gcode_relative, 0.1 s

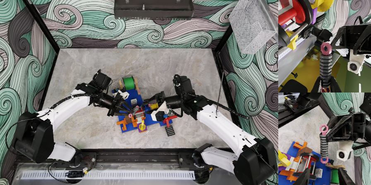R 199 -41 216, -3 92 -40, 63 32 70, 46. L 177 33 213, -36 -90 -25, 34 -37 86, 16. Camera -90 0 890, 48 -1 -88, 0 -100 1

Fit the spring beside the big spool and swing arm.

T1 G91 G1 X0.0 Y0.0 Z0.0 A0.0 B0.0 C0.0 S45.7
T2 G91 G1 X0.0 Y0.0 Z0.0 A0.0 B0.0 C0.0 S0.0
